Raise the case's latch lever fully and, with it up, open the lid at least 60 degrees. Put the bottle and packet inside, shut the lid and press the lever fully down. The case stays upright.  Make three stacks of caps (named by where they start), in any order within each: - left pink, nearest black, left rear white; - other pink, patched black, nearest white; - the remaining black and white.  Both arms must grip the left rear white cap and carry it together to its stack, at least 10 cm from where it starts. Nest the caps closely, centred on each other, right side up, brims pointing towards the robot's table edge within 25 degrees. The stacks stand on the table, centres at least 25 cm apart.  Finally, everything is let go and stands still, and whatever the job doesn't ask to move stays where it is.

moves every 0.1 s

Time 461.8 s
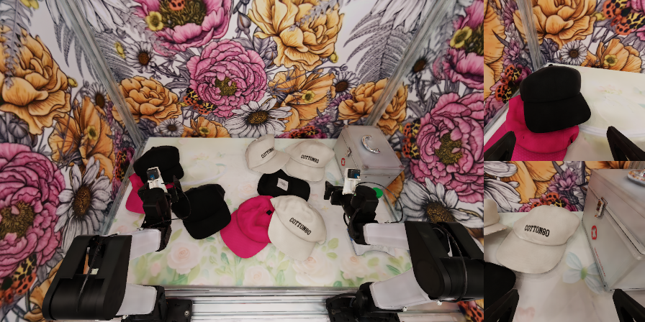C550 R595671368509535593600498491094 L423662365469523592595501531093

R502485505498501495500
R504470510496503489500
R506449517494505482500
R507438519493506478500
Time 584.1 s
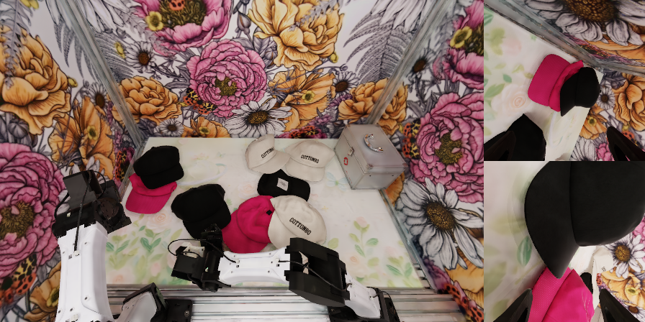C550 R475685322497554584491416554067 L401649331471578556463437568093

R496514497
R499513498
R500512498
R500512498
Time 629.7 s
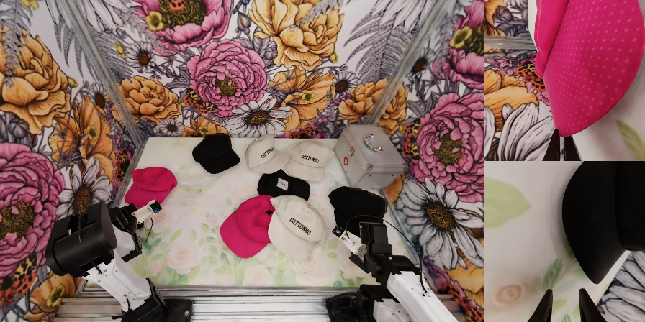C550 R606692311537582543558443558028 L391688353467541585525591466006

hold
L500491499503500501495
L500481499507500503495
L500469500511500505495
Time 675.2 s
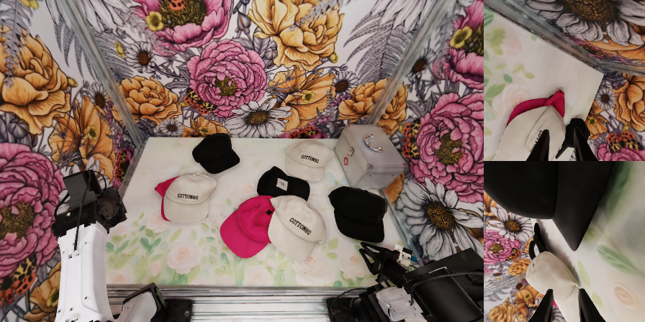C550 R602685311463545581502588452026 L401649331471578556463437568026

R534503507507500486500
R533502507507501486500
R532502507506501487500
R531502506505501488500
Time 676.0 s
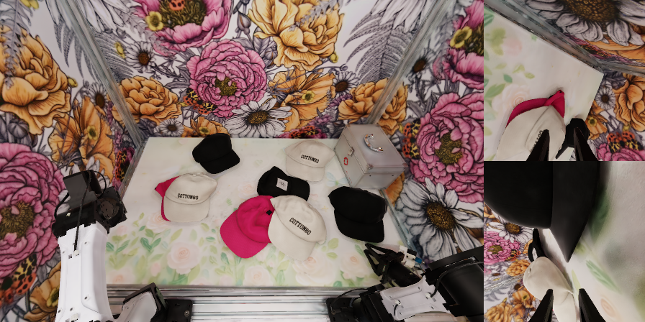C550 R607688311464544582505589455026 L401649331471578556463437568026

R524499506504501489500
R523499506504501490500
R523499506504501490500
R523499505504501490500
R520499505504501491500
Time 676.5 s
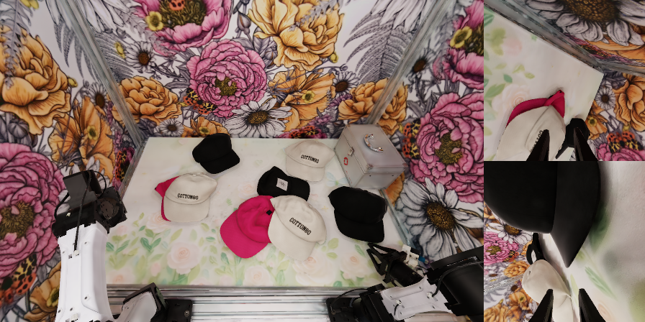C550 R611688312466544583509589456026 L401649331471578556463437568026

R513499504503501493500
R506500502502501496500
R503500501
hold
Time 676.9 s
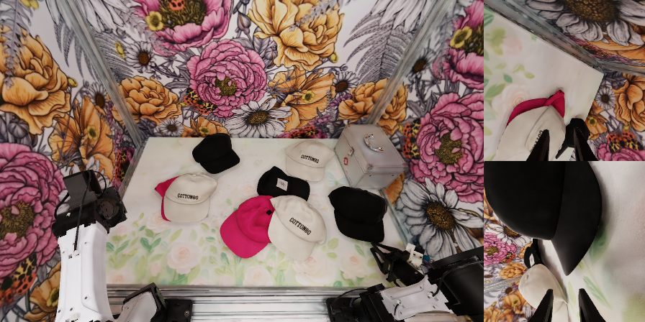C550 R614688313469544584514590458026 L401649331471578556463437568026

hold
hold
hold
hold
hold
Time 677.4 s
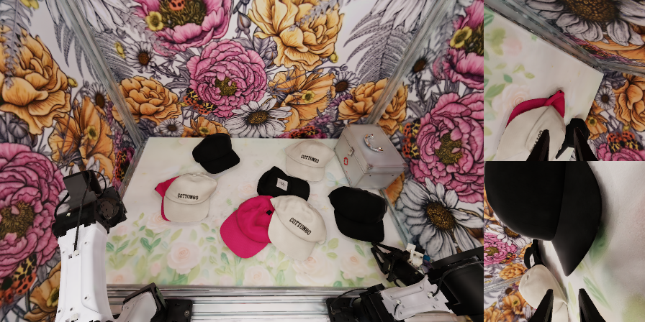C550 R614688313469544584513590458026 L401649331471578556463437568026

hold
hold
hold
hold
hold
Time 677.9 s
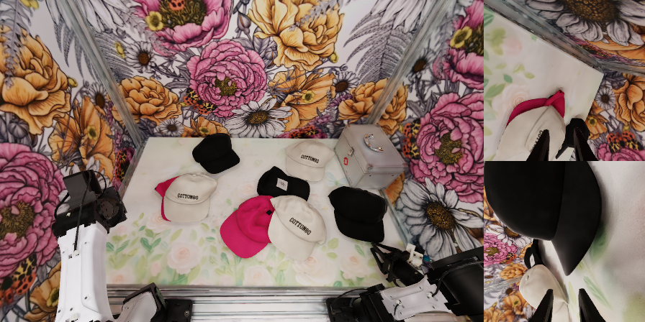C550 R613688313469544584513590458026 L401649331471578556463437568026

R496502508500501501540
R493503516500502501540
R495503516501501500521
R502501517
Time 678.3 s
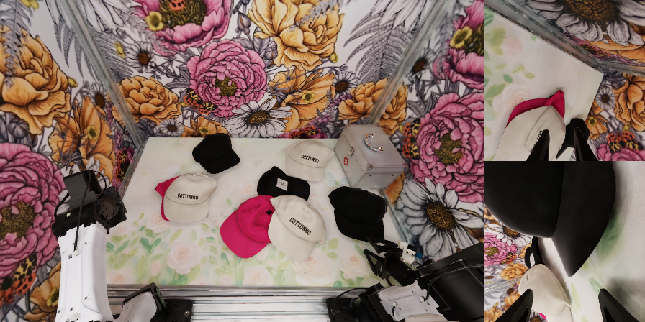C550 R610689315469544584511590457066 L401649331471578556463437568026

R506500518501503499500
R503500515
R503499515
R505499514
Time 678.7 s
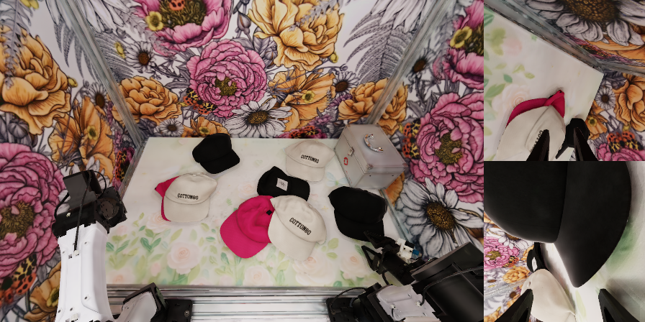C550 R609689319469543585508590457066 L401649331471578556463437568026

R503500514
R505500511
R506500511501501497500
R505501511500501496500
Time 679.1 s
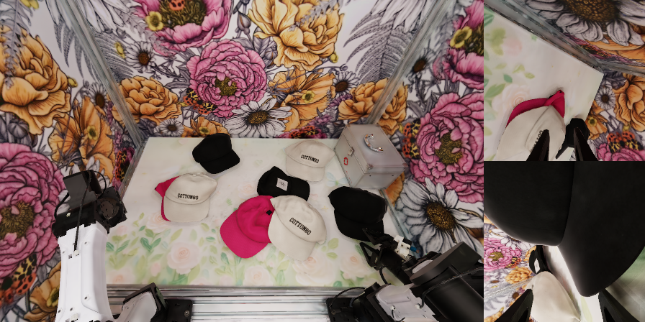C550 R609688321469542585507590458066 L401649331471578556463437568026

R503501512500500496500
R503501511500500496500
R506501509500501495500
R507502506500501494500
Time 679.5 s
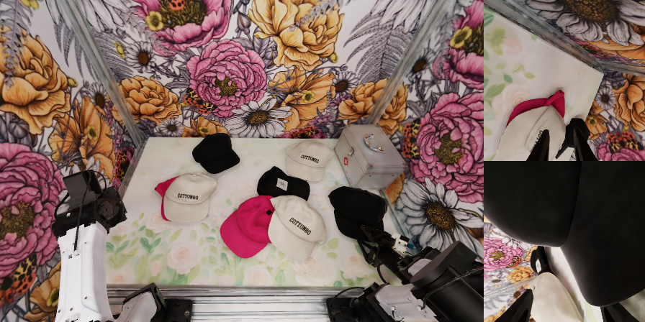C550 R607688323468541585506591458066 L401649331471578556463437568026

R507502505499501494500
R506502504499500494500
R506502504499500495500
R506502503500500495500
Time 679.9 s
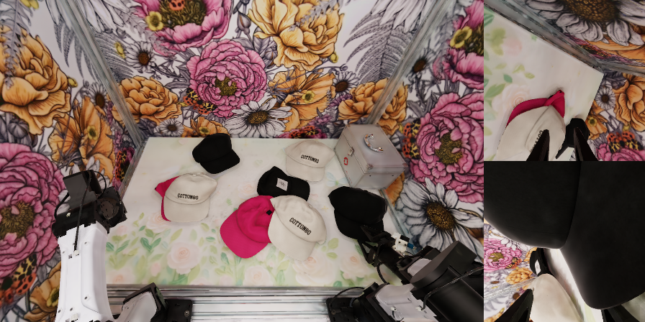C550 R608689324469542585507590458066 L401649331471578556463437568026

R505501503500500495500
R504501503500500497500
R502501502
R502500501
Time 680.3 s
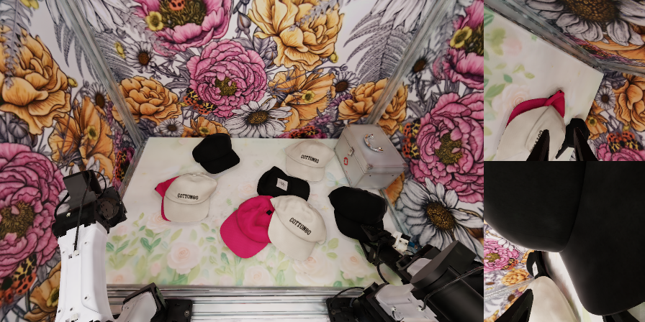C550 R609689325470543585510590458066 L401649331471578556463437568026

hold
hold
hold
R501499500500500500491
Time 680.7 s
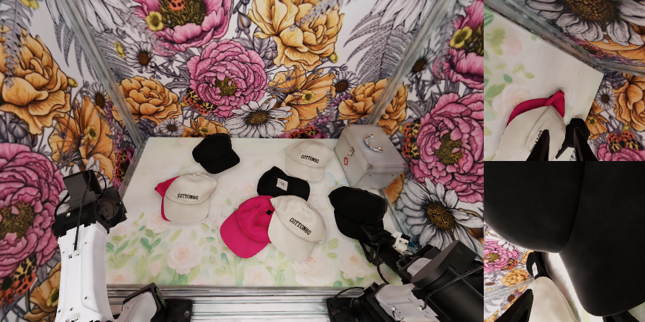C550 R609689325470543585510590458064 L401649331471578556463437568026

R500499500500500500491
R500500500500500500482
R500500499500500500482
R499500499500500500482
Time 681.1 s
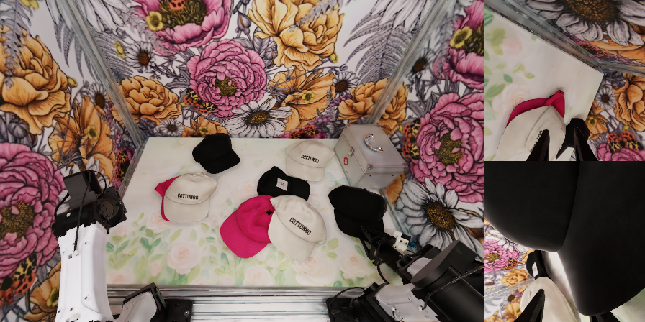C550 R609689325470544585510590457040 L401649331471578556463437568026

R499500500500500500482
R500500500500500500482
R500500500500500500482
R500499500500500500485
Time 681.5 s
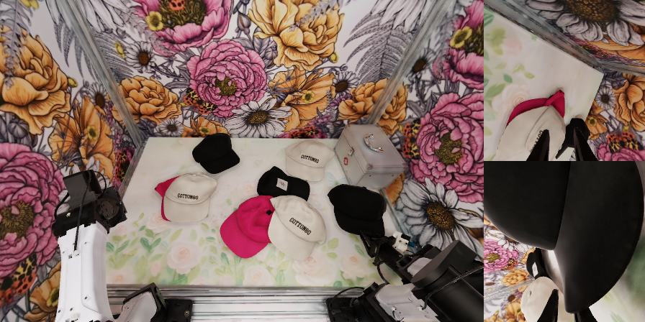C550 R609689325470544585510590457013 L401649331471578556463437568026

R500499500500500500488
R500499500500500500491
R500500500500500500492
R500501500500500500495
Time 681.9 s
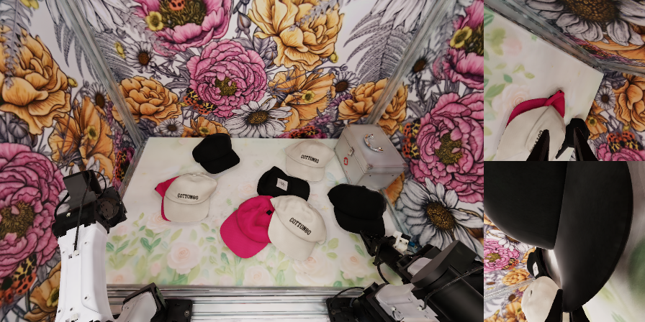C550 R609689325470543585510590458008 L401649331471578556463437568026

R500501500500500500495
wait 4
R500485500504500501493
R500469500507500502493
R499455500511500503493
R499448501513499505494
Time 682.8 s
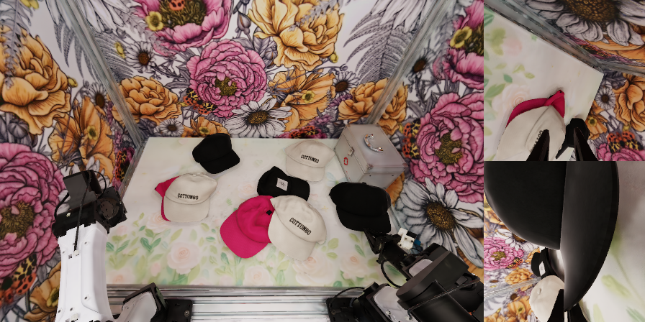C550 R610681325472539588512592463005 L401649331471578556463437568026

R495463500510498508500
R493477500507498508500
R493488499504498507500
R495490500504498505497
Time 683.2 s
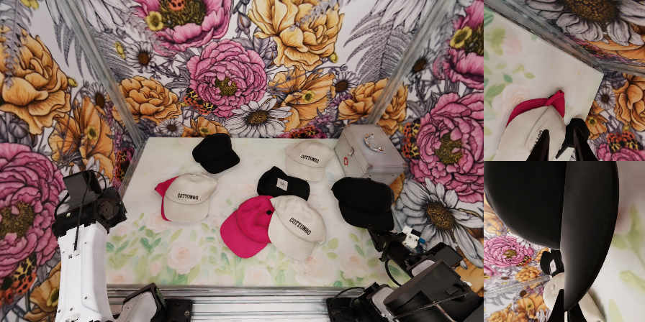C550 R610676325471535589508594466004 L401649331471578556463437568026

R496490500504498503497
R498490501505498502497
R499491501504499501497
R500493501503499500497
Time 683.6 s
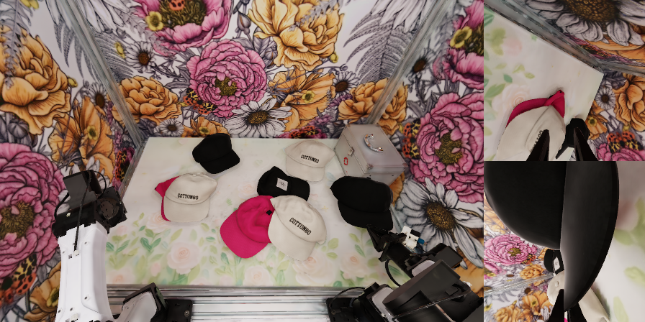C550 R609674325469532589506595468004 L401649331471578556463437568026

R501495501
R501497501
hold
hold
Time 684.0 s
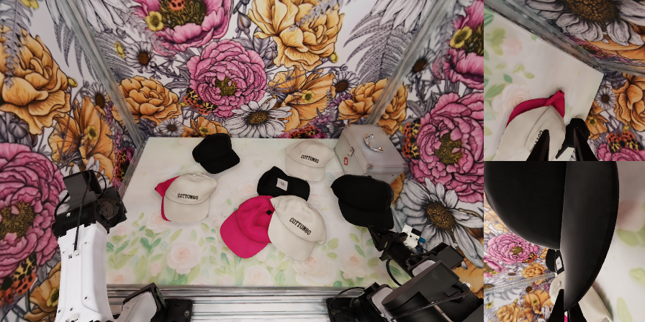C550 R609673325468531590506595470004 L401649331471578556463437568026

hold
R487494501501500500497
R474487502
R470487502
R468490502499502503497
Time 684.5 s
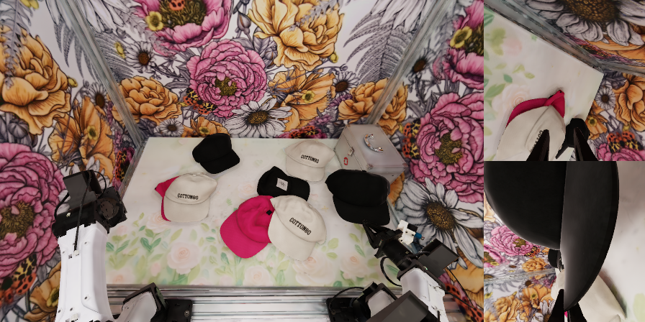C550 R601666326466526590512596476004 L401649331471578556463437568026

R470494503496504505497
R466495504495505506497
R479497504496507505497
R483499504494510506497
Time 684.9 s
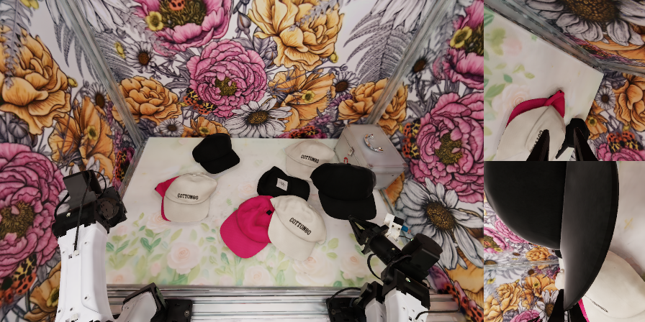C550 R587659326461523589513597481004 L401649331471578556463437568026

R483502505493512507497
R475497506494510505497
R488500507495512504497
R493500510495515503497
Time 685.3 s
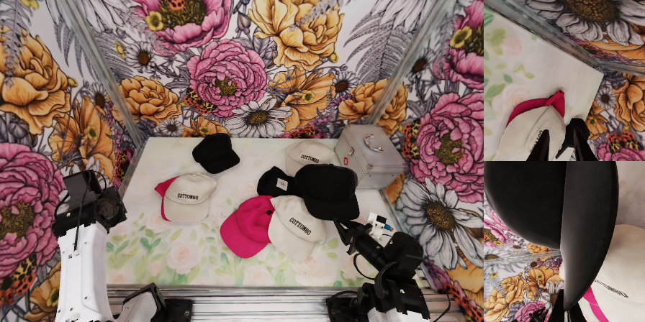C550 R574659325456525586510597476004 L401649331471578556463437568026

R492492513499517501497
R481484512502514500497
R493480514505516501497
R498477519507520501497
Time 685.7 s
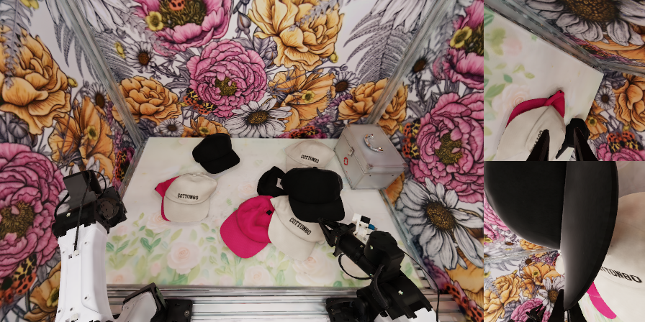C550 R563660324454531584511595471004 L401649331471578556463437568026

R494475521508520502497
R479472518509515502497
R488471517510515504497
R489469519512517505497
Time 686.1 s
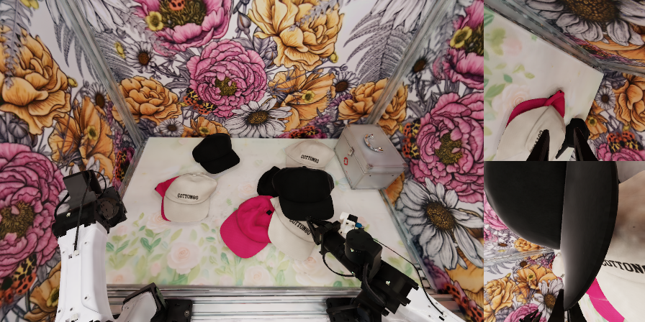C550 R553659326457533584514594470004 L401649331471578556463437568026

R485469519512516506497
R473471517512513506497
R482474516510513507497
R482473515511513508497
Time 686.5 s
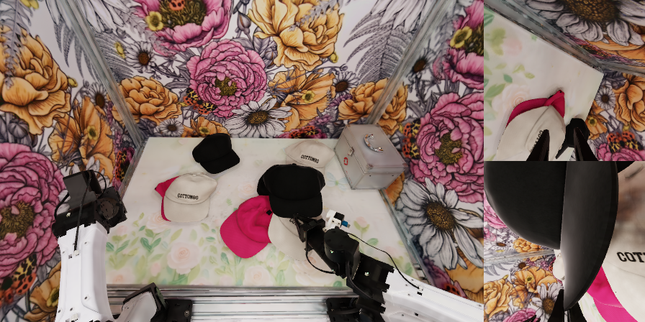C550 R543659328460532586515595471004 L401649331471578556463437568026

R478472515511513509497
R467474513511511508497
R478478512509510508497
R480480511509511508497
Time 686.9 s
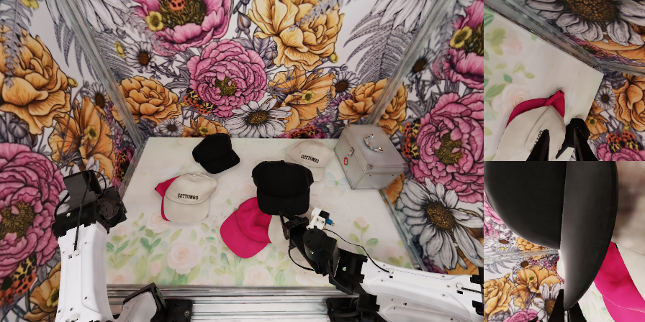C550 R531657330461529587514596475004 L401649331471578556463437568026

R477477511509511509497
R466482510508509507497
R477484508507509506497
R478485509506509506497
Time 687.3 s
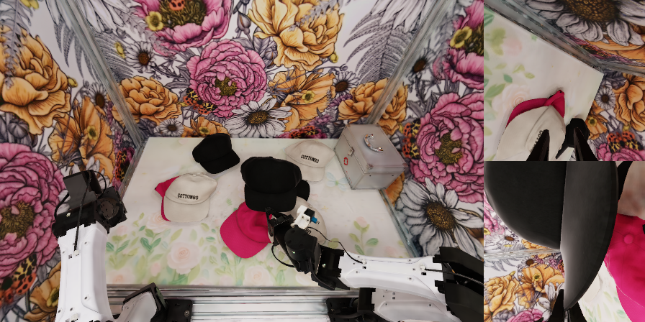C550 R520655331461524589511597478004 L401649331471578556463437568026

R476487509506510506497
R467490508506509505497
R477492506505508504497
R478492506505508504497
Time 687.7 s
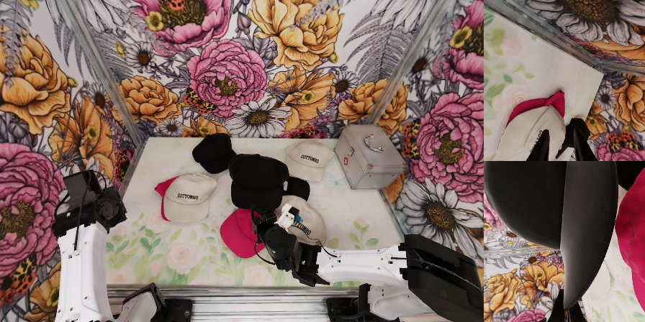C550 R508654333461522589510598481004 L401649331471578556463437568026

R476491507505509504497
R467493506505508503497
R477496504504507502497
R478498504504508502497
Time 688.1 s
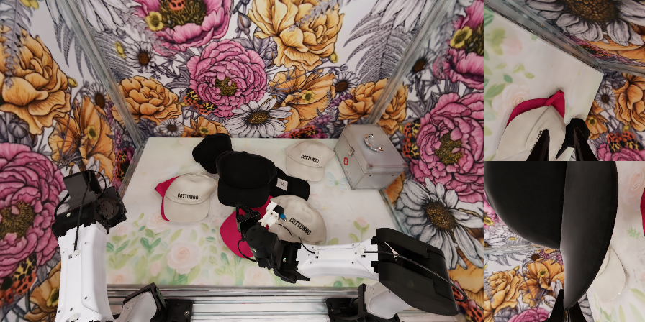C550 R496653334460519590508598483004 L401649331471578556463437568026

R476500505504508502497
R466501506505508502497
R477501503504507501497
R478503503504507501497
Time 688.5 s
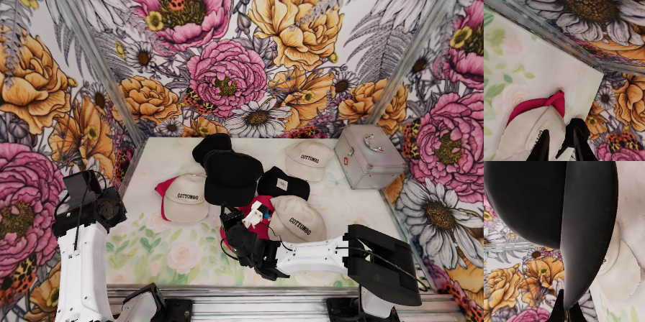C550 R485653336460517590506599484004 L401649331471578556463437568026

R477505504504508500497
R467508505504507500497
R478509502504507499497
R479511501504507498497
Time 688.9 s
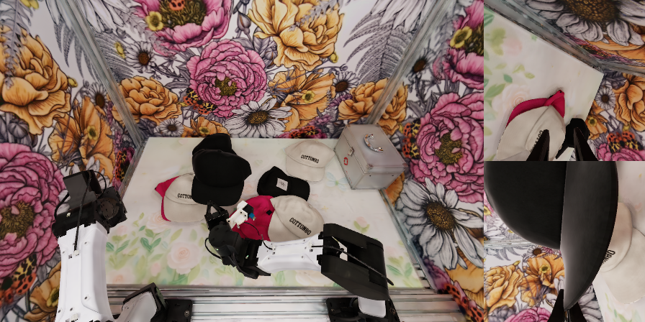C550 R474655337460515591504599486004 L401649331471578556463437568026

R477512502504507498497
R468514503504507499497
R479514501504506498497
R480518501503507497497
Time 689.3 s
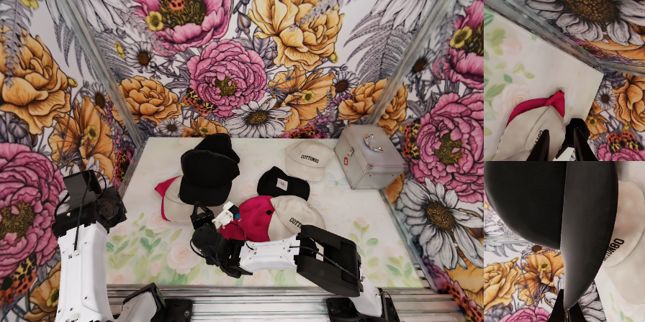C550 R462658338460512591503599488004 L401649331471578556463437568026

R478520501503507497497
R469522503504507498497
R480522499503506496497
R481525499503506495497
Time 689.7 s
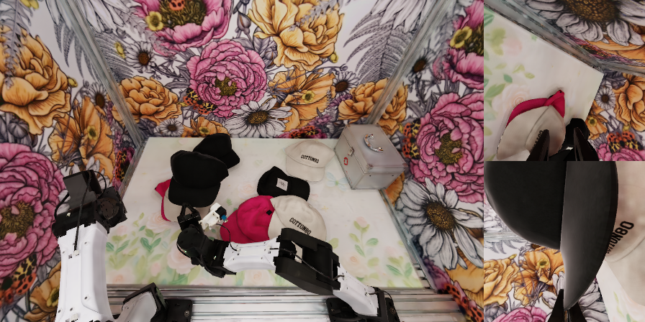C550 R452661339460510591501599490004 L401649331471578556463437568026

R481524500503507495497
R476523501503507496497
R480525499502506495497
R492523497501506494497
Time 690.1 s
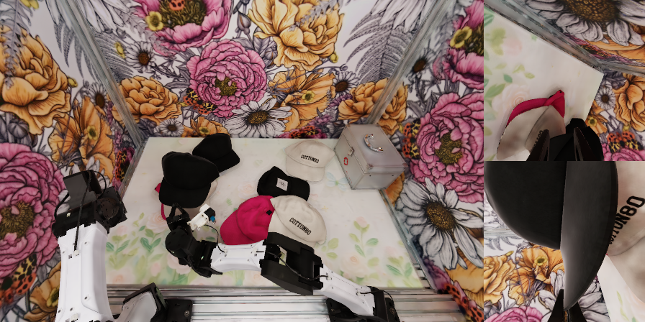C550 R442665341460508592500600492004 L401649331471578556463437568026

R496521497501506494497
R497519498502506495497
R494519499502506495497
R496521498502506495497
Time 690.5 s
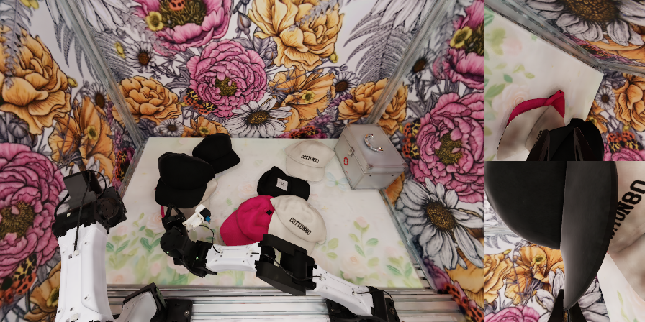C550 R439666341461507592500600492004 L401649331471578556463437568026

R498521497501506495497
R499520496501506495497
R499518496501506495497
R499518496501506495497
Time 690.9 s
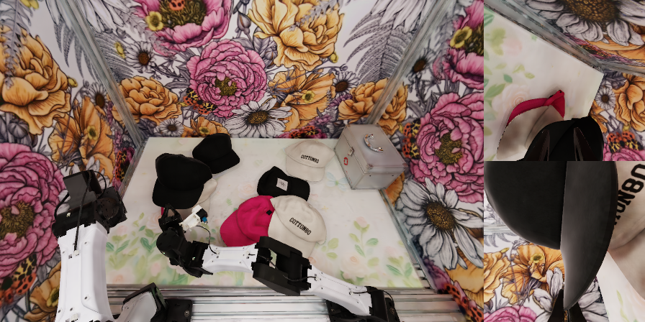C550 R436667341461507592500600493004 L401649331471578556463437568026

R501519497501506495497
R504518497501506495497
R506518496501506495497
R507516496501506495497
